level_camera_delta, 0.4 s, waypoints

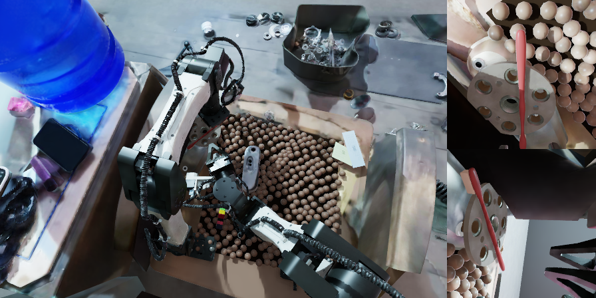R -91 655 212, -38 25 89, -10 -97 23, 52. L -98 635 314, -7 100 6, 63 9 -77, 28. Camera 776, -9 94 32, 100 10 0

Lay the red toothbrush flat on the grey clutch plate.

R500500500500500500501 L501497501502500500499
